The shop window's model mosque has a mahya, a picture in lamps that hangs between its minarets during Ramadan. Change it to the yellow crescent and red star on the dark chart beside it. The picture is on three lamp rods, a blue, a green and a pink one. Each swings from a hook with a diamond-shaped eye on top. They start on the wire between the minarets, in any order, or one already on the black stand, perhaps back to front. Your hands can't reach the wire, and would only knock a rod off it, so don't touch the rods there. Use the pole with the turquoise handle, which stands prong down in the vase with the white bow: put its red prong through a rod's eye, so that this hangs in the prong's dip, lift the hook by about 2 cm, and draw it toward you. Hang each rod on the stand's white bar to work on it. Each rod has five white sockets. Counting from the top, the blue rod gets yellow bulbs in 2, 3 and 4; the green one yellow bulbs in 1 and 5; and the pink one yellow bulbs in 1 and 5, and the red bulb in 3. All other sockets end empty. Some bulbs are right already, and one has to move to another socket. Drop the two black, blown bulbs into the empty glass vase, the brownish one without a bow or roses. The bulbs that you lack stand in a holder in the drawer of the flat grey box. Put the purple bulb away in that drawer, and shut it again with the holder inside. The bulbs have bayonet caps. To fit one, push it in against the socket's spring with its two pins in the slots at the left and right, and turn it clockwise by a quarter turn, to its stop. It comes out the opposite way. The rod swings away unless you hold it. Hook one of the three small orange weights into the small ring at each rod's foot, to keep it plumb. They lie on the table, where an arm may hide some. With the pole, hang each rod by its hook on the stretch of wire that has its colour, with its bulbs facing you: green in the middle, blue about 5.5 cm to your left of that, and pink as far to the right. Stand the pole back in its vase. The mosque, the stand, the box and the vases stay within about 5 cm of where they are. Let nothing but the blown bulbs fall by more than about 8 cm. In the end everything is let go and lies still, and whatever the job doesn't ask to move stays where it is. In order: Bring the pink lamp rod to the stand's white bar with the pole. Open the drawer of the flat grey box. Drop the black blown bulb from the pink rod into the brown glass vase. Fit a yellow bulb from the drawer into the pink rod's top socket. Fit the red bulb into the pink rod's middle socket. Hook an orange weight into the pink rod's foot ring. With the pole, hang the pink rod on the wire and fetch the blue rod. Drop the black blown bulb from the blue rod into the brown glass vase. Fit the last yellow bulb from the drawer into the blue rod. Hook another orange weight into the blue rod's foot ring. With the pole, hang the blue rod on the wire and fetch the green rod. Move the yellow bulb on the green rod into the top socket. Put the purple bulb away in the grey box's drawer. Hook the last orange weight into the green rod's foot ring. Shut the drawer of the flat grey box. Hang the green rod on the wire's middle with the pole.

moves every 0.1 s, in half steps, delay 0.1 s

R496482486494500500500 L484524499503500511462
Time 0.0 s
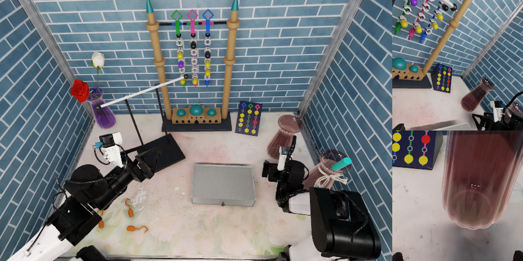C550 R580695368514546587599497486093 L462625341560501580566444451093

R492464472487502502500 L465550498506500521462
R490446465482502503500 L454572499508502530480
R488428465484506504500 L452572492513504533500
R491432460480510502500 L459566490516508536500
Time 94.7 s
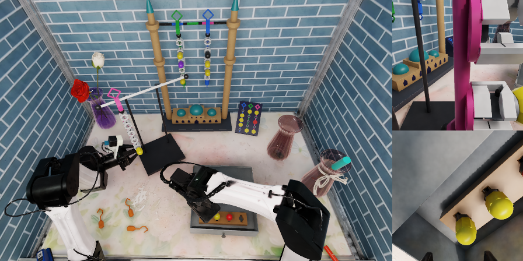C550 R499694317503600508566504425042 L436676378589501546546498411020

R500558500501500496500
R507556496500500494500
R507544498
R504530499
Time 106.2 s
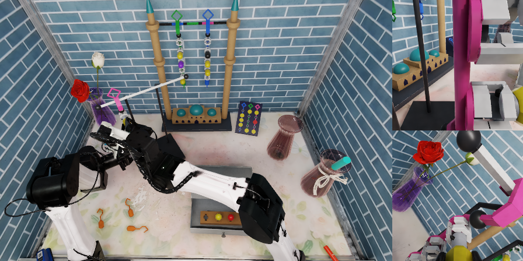C550 R439624368450502586560429536021 L436676379588501547547497412020

R499504510500494500490
R501504511
R503504511
R503504509
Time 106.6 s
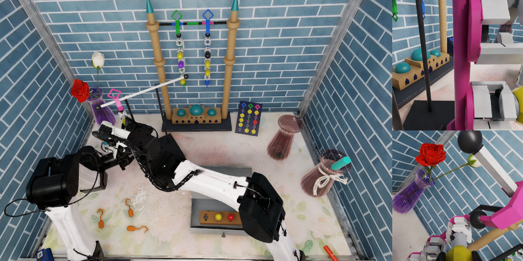C550 R438624369447502585559429538021 L435676379588501547547497412020

R503504509
R503504509
R505504510
R505502510
R503502509
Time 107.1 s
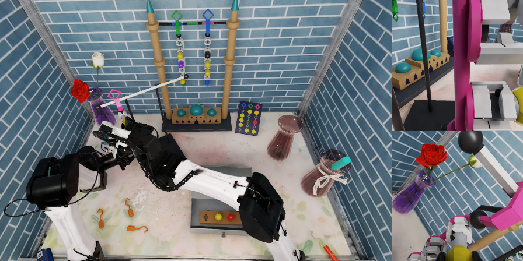C550 R438625369446502584559429539021 L435676379588501547547497412020

R503502505
R503502505
R503502505
R503502505
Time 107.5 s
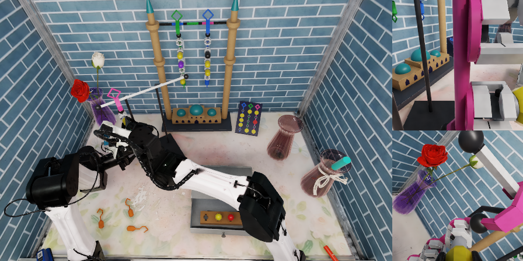C550 R438625369446502584558429539021 L435676379588501547547498412020

R503502505
R503502505
R503502505
R503502505
R503502505
R503502505
R500504513501506496490
R498506520502512492490
R494506525504516493490
R491506529504518493490
R495506524504516493490
R494502519504514495490
